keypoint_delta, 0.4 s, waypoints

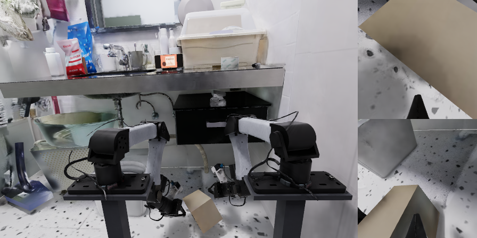R 120 588 773, -65 47 59, 76 35 55, 0. L -15 646 693, 67 69 27, 71 -48 -52, 0. Camera 760, -2 27 96, 100 6 0

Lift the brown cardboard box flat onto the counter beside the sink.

R504511488505513495506514493 L495498507499497510498496510
